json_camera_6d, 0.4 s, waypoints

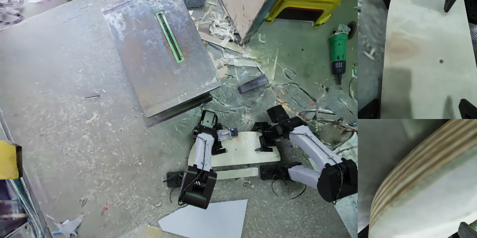R 373 103 1041, -37 35 86, 7 93 -35, 95. L 216 110 1028, 66 26 70, 7 91 -41, 94. Camera 1072, 0 -10 -100
{"right": {"position": [0.373, 0.103, 1.041], "rotation": [0.927, 0.066, 0.369, 0.072, 0.935, -0.348], "gripper": 0.095}, "left": {"position": [0.216, 0.110, 1.028], "rotation": [0.744, -0.321, -0.586, 0.070, 0.910, -0.410], "gripper": 0.094}}

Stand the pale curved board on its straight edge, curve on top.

{"right": {"position": [0.375, 0.106, 1.038], "rotation": [0.927, 0.082, 0.366, 0.071, 0.920, -0.386], "gripper": 0.095}, "left": {"position": [0.218, 0.106, 1.039], "rotation": [0.736, -0.284, -0.614, 0.065, 0.933, -0.354], "gripper": 0.095}}
